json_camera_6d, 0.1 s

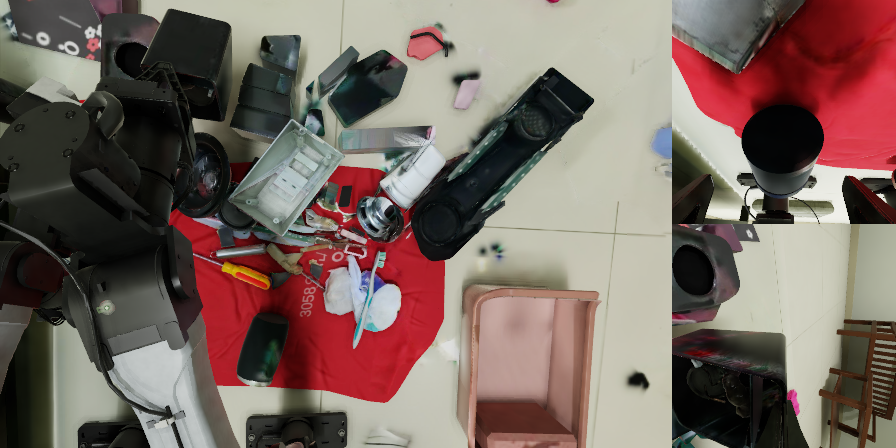R -185 -162 385, -6 -89 44, 19 -45 -87, 3. L -365 126 587, -9 34 94, 99 -1 10, 92. Camera 693, 9 7 -99
{"right": {"position": [-0.185, -0.162, 0.385], "rotation": [-0.980, -0.030, -0.197, 0.189, -0.447, -0.874], "gripper": 0.003}, "left": {"position": [-0.365, 0.126, 0.587], "rotation": [-0.042, -0.942, 0.333, 0.995, -0.008, 0.104], "gripper": 0.092}}

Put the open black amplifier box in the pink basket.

{"right": {"position": [-0.129, -0.108, 0.328], "rotation": [-0.859, -0.150, -0.490, 0.505, -0.413, -0.758], "gripper": 0.000}, "left": {"position": [-0.365, 0.124, 0.586], "rotation": [-0.043, -0.942, 0.334, 0.996, -0.013, 0.091], "gripper": 0.092}}
